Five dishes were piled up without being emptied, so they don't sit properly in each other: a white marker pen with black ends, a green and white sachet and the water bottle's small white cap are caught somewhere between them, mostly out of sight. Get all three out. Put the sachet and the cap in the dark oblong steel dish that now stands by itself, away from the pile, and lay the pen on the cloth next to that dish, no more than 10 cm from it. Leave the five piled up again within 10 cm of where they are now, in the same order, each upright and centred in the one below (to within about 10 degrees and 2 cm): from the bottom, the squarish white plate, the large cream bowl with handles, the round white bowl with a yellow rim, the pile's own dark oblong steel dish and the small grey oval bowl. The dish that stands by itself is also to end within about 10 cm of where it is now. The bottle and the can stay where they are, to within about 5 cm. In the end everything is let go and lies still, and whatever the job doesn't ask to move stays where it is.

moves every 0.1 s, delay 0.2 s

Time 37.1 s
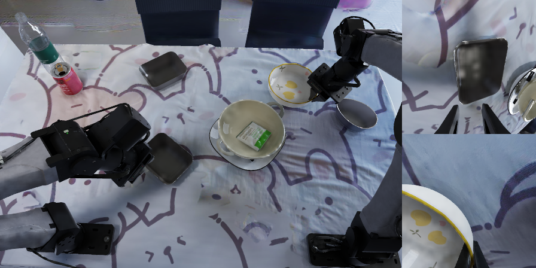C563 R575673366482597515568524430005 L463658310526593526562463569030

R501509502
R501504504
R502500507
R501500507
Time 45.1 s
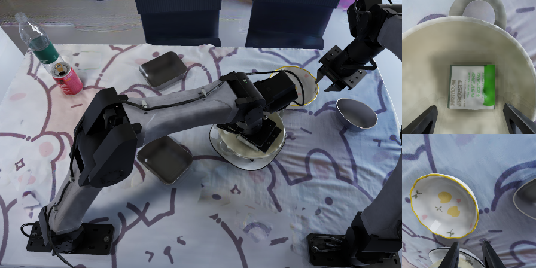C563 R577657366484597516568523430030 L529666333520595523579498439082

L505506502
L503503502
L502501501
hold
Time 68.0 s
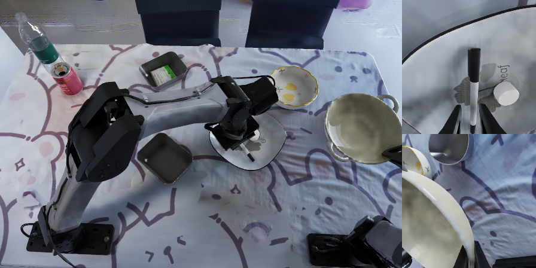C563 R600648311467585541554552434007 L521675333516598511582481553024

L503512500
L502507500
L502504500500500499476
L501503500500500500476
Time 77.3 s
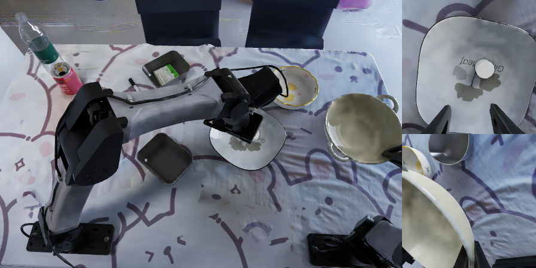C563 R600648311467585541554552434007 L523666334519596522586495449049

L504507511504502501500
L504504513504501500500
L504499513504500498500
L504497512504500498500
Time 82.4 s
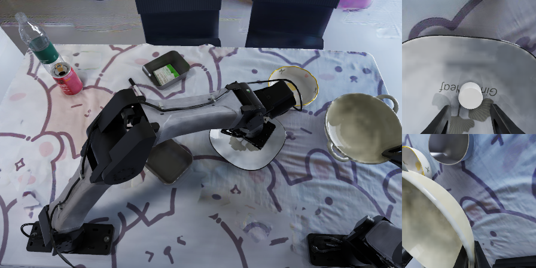C563 R600648311467585541554552434007 L531675337519594528582500442049

L502507501
L503515503499499500500
L503518504
L503520504
L502515503
L502510502499499500500
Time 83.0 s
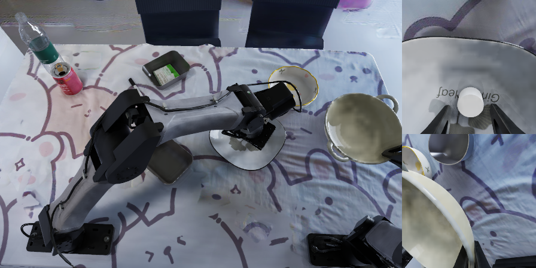C563 R600648311467585541554552434007 L531678338519594528582500442049

L502506500
L501505499
L501505499499500501460
L501505500499500501460
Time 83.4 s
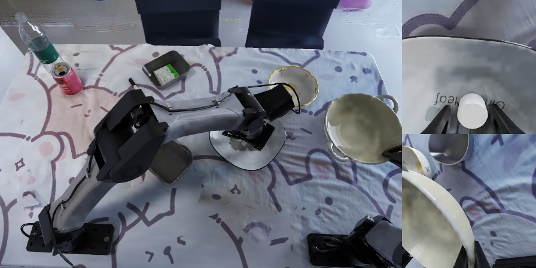C563 R600648311467585541554552434007 L532680339518594527582501443049

L501505500499500501470
L500504500499500501470
L500503500499500501470
L500504500
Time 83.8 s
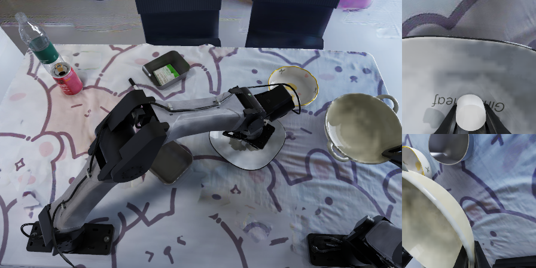C563 R600648311467585541554552434007 L532681339518594527582500443030

L500504499
L500504499
L498488498
L495472497
L493455498
L491443498
L475448509498500501490
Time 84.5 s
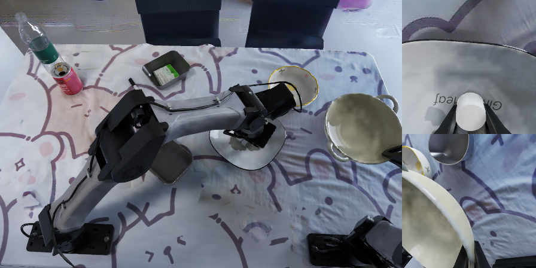C563 R600648311467585541554552434007 L532678339518595527582501443030

L458457519496501501490
L447468535496501500490
L445476545497501498490
L447483545498503498490
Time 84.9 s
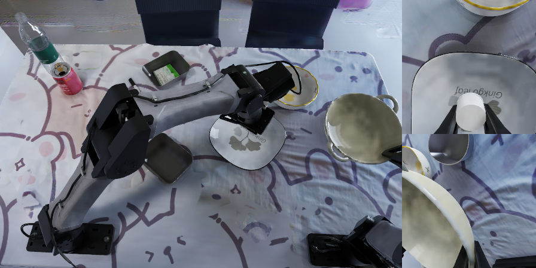C563 R600648311467585541554552434007 L525667348518595527583500444030

L451485541498505498490
L454487538498506499490
L455488538497506499490
L455486540497506499490
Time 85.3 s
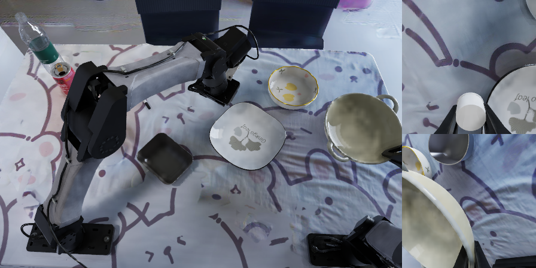C563 R600648311467585541554552434007 L505667366515595526585501447030

L456486542497506498490
L456494541496506499490
L454503537494506500490
L459511530493506501490
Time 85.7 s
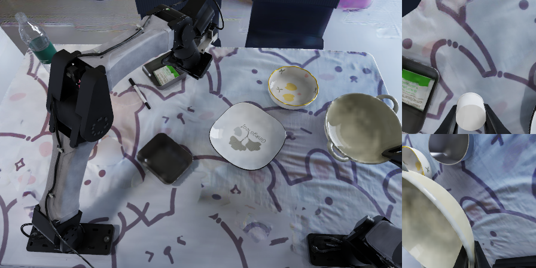C563 R600648311467585541554552434007 L488660385518594529585501447030

L464514524493506500490
L480526511494506500490
L493536502494506499490
L502541494495505498490
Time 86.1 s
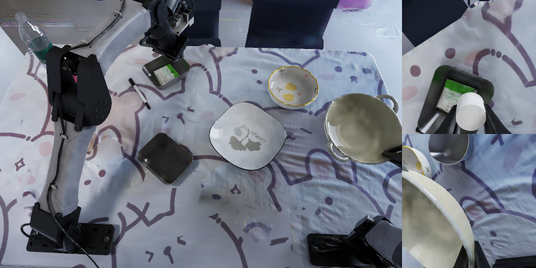C563 R600648311467585541554552434007 L473664399516595528585501447030

L509545492496505497490
L509539493497504497490
L510526497499503496490
L511519499500502496490
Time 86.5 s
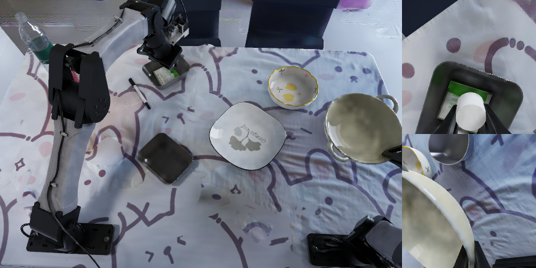C563 R600648311467585541554552434007 L471676397515596523583500445030

L510519497499502497490
L508513498499501498490
L505507501500501499490
L505506500
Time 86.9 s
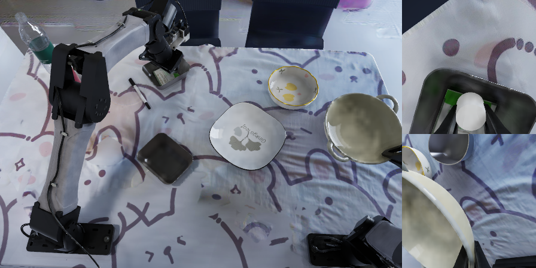C563 R600648311467585541554552434007 L472679399517595526583501444030

L505506499
L506505498
L505505498
L505505498
L505505498
L506505498
L505505498
L504504498
L504504498
L504504498
L505504498
L504504498
L504504498
L504504498
L504504498
L504504498
L504504498
L504504498
L504504498
L504504498
L503503498
L503503498
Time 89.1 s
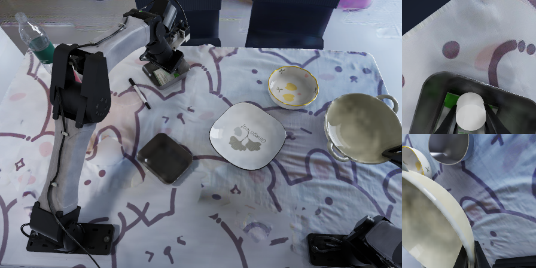C563 R600648311467585541554552434007 L472679399517595527583501444030

L502503498
L502503498
R488506507499494497494 L502503497499500500514
R477512514498487495494 L502503497499500500512
R479512513498489495494 L502503498499500500511
R478514513497490496494 L500502497
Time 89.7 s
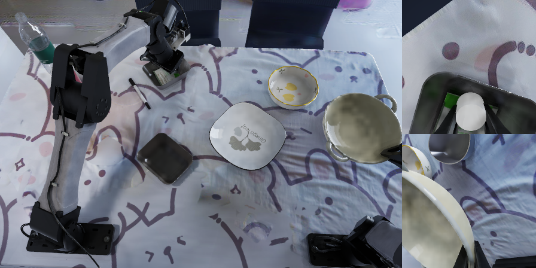C563 R596649313466586538559551438007 L473680399517595527583501444042

R479515514496491496494 L499502496
R477515518497489496494 L499502497
R474513521498488496494 L499502497
R475509525500488494494 L499501496
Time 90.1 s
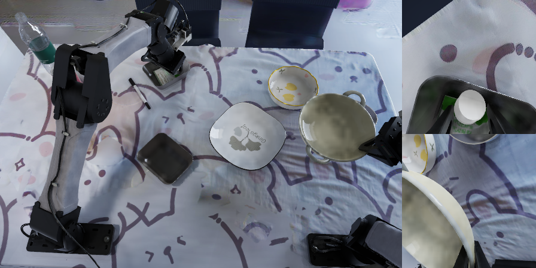C563 R586651317461587529570549448007 L473680400517595527583501444042

R478505527502489493494 L499501496
R476503530504488494494 L499492496
R476500533505488494494 L499483496
R477500533506488494494 L499476496
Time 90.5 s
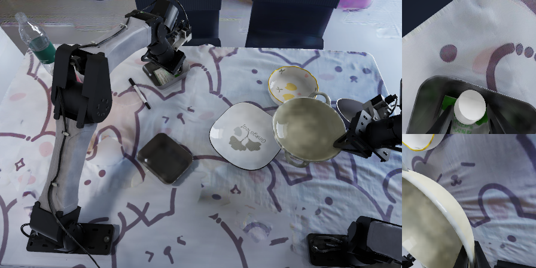C563 R576654321457588519577547457007 L473680400518595527583501444042

R474501533505487494494 L498467495
R472502532505487494494 L497461494
R473502531505488494494 L495463492
R471503531505486495494 L494462490500500499500
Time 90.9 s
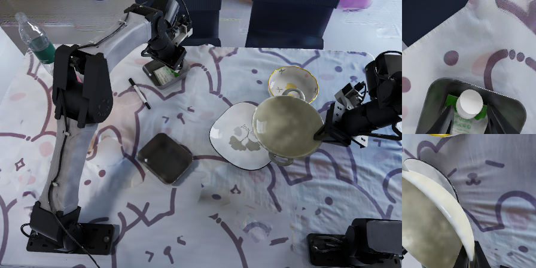C563 R565656327456589511585545471007 L474674401518594529582501443042

R471504531505485495494 L493462488503500498500
R473504530505486495494 L493461488505500497500
R476511526506487495494 L496455493507500496500
R479518523506488495494 L499450502510500495500
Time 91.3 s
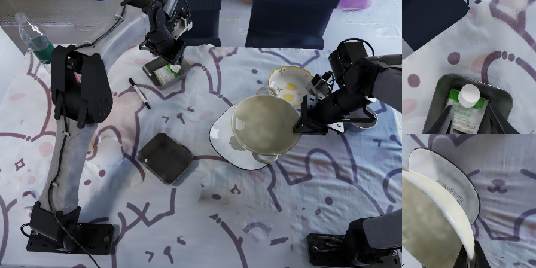C563 R552658334457590501589543487007 L473671399517595526582501443042

R489527516505491496494 L500455503509499496500
R497530511504494496494 L498465500506499497500
R503528508505497497494 L497469498505499498500
R504527504504498497494 L497470498504499498500
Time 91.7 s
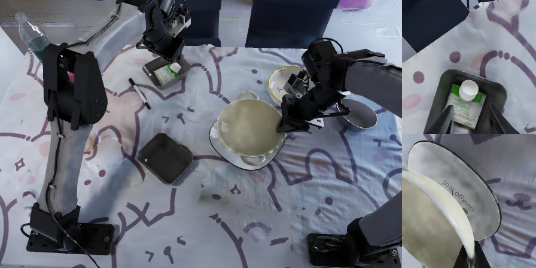C563 R546664336458591496591542495007 L474666400519593531582502443042

R505526503503499496494 L497470498504499498500
R505524504503499496494 L497469498505499498500
R505521505504499497494 L497469498505499498500
R505517504503499497494 L497469498505499498500
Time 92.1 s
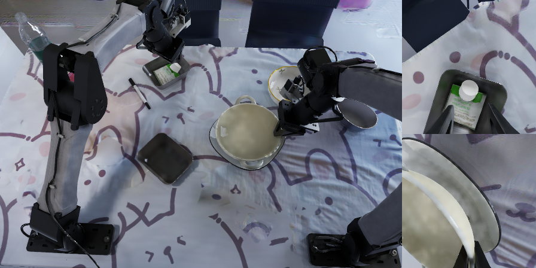C563 R546670336459591497591541496007 L474666400519593531582502443042

R504512503503499498494 L497468498505499498500
R504508502502500498494 L497467498505499498500
R503505501501500499494 L498468499505499498500
R503502500 L498474500504500498500
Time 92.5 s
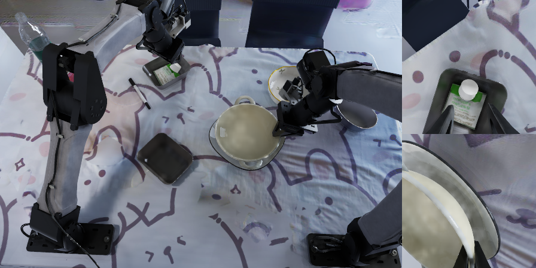C563 R546671337458591498591542497007 L473665399519593531582502443042

R503502500500500500494 L498482499
R503502500 L498485499
R502502500 L498486499
R502502501 L498486499
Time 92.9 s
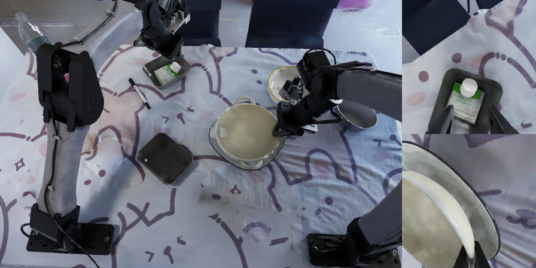C563 R546671337458591498591542496007 L473662399520592533582502443042

R502502501 L498486499
R502502501 L498486499
R502502501 L498486499
R502502501 L498486499
R502502501 L498486499
R501502500 L498486499
R501502499 L498486499
R500502499 L498486499
R500502499 L498486499
R501502499 L498486499
R500502499 L498486499
R500502499 L498488499
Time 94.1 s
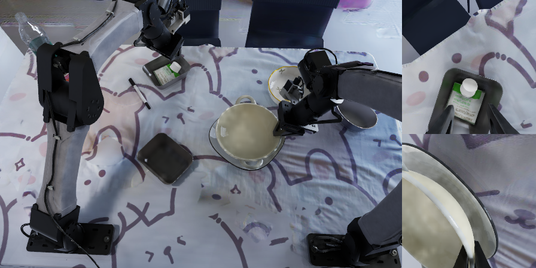C563 R546671337458591498591542496007 L473661399520592533582502443042

R500502499 L498493499
R500502499 L498499499
R500502499 L498501499
R500502499 L498501498
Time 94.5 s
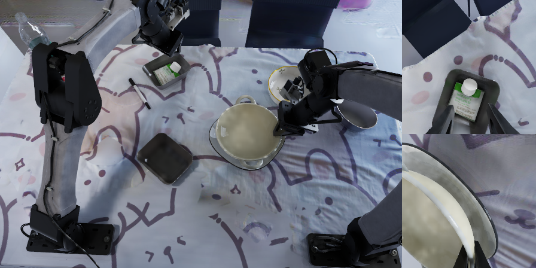C563 R546671337458591498591542497007 L473658399521591536582503443042

R500502499 L498501498
R500502499 L498501498
R500502499 L498501499
L498501499
L498501499
L498501499
R501501499500500500516 L498501498
R501501499500500499516 L499501498
R501501499500500499513 L499501498
R505503499500500496500 L499501498
R507504498500500495500 L499501498
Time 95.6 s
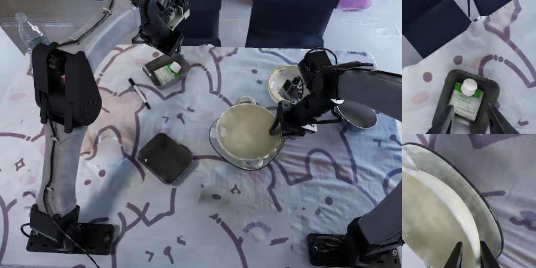C563 R545671337454589498589546497022 L474658399521591536582503443042

R507504498500500495500 L499501498
R507504499500500495500 L499501498
R507504499500500495500 L499501498
R512491499500500495500 L499501498
R517479498500501495500
R520464500500501495500
R521450500501501494500
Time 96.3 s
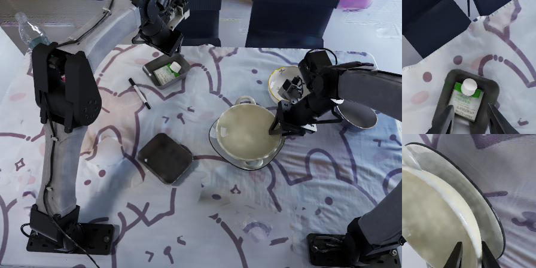C563 R545670337453588497588547497022 L474658399521591535582503443042

R530451513501503492512
R541461522499505489512
R554480532497509486507
R561500535493510483500
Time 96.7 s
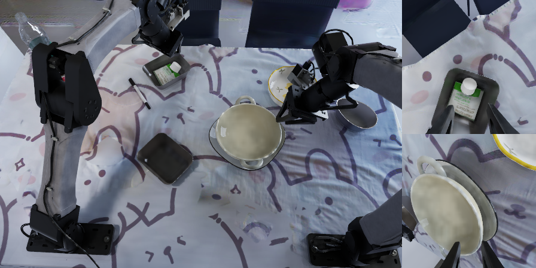C563 R551655344452588504588548497033 L473658399521591535582503443042

R565514535490510481500
R566515536491510481500
R565511537493510481500
R563509535493510481500
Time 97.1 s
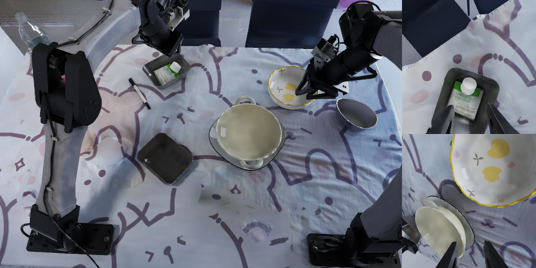C563 R566655361459591507590541485033 L473658399521591535582502443042

R550517525493508483500
R538527514492506484500
R523531499491504487500
R516529497492503489500
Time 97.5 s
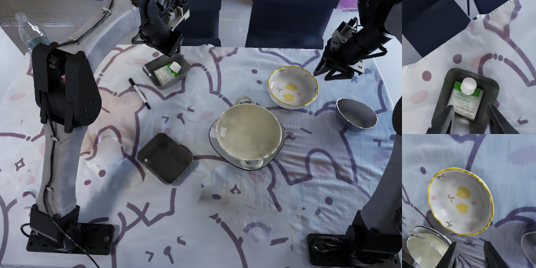C563 R579658374468594511591534477033 L473658399521591535582502443042

R513522498495503489500
R512521497496502490500
R512520495495503490500
R513517494495503490500
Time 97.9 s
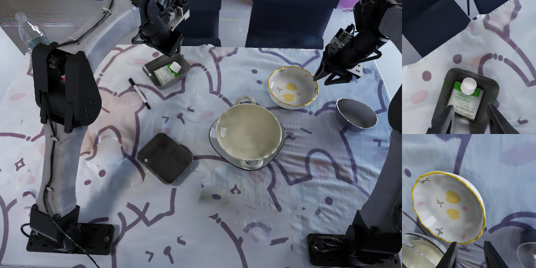C563 R579662375469595509592532476033 L473658399521591535582502443042

R513514494495503490500
R513513493494502490500
R512513493494502491500
R512513493494502491500
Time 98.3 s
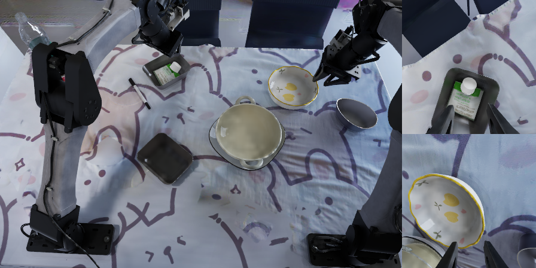C563 R580663375469595509592532476033 L473658399521591535582502443042

R512512494495502491500
R512512494495502491500
R512512494494502491500
R512513493494503491500
R512512493494503491500
R512512494495502491500
R512512494495502491500
R512512493495502491500
R512512493494502491500
R512512493494502491500
R512512493494502491500
R512511494495502491500
R512511494495503491500
R511510494495502491500
R511509494495502492500
R510509495496502492500
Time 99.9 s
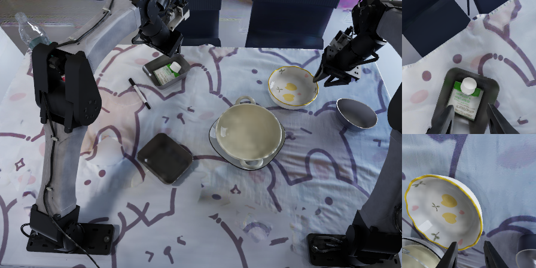C563 R580664375471595509592531475033 L473658399521591535582502443042

R510509495496502492500
R510508495496502492500
R510508494496502492500
R509508495496502493500
R509508495496502493500
R509508495496501493500
R509508495496501493500
R509508495496501493500
R509508495496501493500
R509508495496502493500
R508507495496501493500
R506504495497501495500
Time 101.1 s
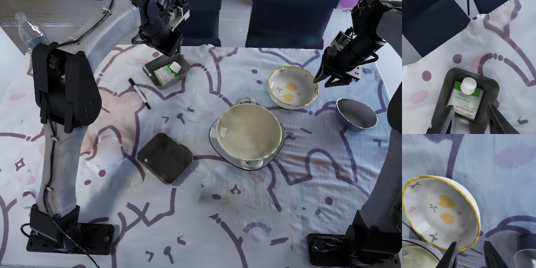C563 R581665374473596508592528474033 L473658399521591535582502443042

R505503496498501496500
R504502496498501496500
R504502496498501496500
R503505496498501496500
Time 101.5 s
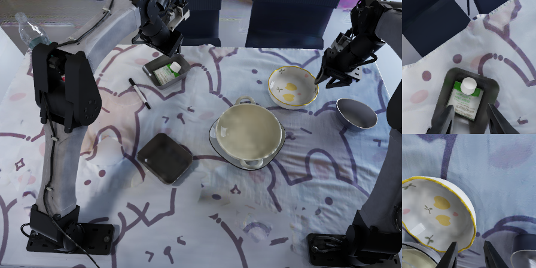C563 R582666374474596507593527474033 L473658399521591535582502443042

R502509496498501497500
R501512497498501497500
R501514498498500497500
R501511499499500497500
R502508498499500497500
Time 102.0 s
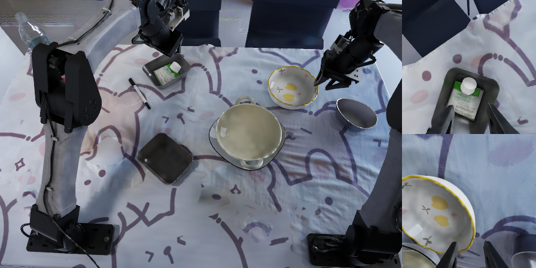C563 R581668374475597506593526473033 L473658399521591535582502443042

R502505498499501497500
R503504498499501497500
R503503498499501497500
R503504498498500497500
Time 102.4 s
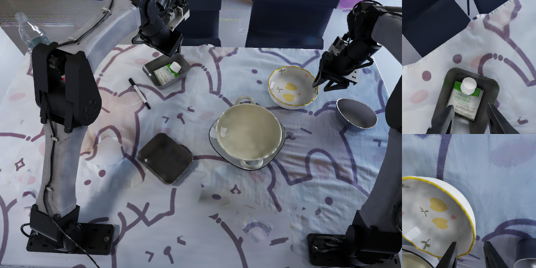C563 R581669374475597506593526473033 L473658399521591535582502443042

R503503497498500497500
R503503497498501497500
R503502498499501497500
R503502498499501497500
R503502498499500497500
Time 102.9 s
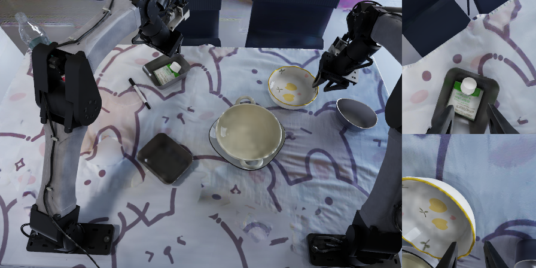C563 R581669374475597506593526473033 L473658399521591535582502443042

R503502498499500497500
R503502498499500497500
R503502498499500497500
R503502498499500497500
R502502498499500497500
R502502498
R501501498
R501501498
R501501498
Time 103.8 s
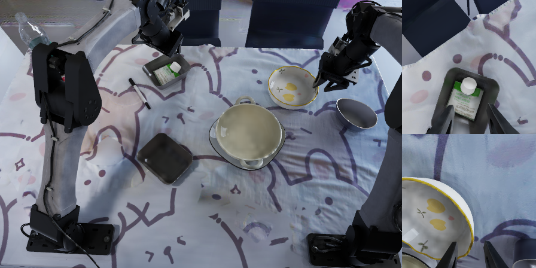C563 R581670374477597506593524474033 L473658399521591535582502443042

R501501498
R501501498
R500501498
hold
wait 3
